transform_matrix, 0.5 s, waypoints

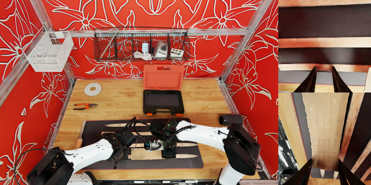R 167 -66 54, -3 -1 -100, 100 0 -3, 58. L 156 181 20, 18 4 -98, 0 -100 -4, 37. Camera -124 69 875, 65 0 -76, -1 -100 -1
right matrix: -0.004 1.000 -0.031 0.167 1.000 0.004 -0.014 -0.066 -0.014 -0.031 -0.999 0.054; gripper: 0.058
left matrix: 0.984 -0.002 0.176 0.156 -0.009 -0.999 0.040 0.181 0.176 -0.041 -0.984 0.020; gripper: 0.037

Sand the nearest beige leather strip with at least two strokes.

right matrix: 0.010 0.999 -0.045 0.164 1.000 -0.011 -0.011 -0.050 -0.011 -0.045 -0.999 0.049; gripper: 0.042
left matrix: 0.982 -0.001 0.190 0.159 -0.005 -1.000 0.021 0.177 0.190 -0.022 -0.982 0.011
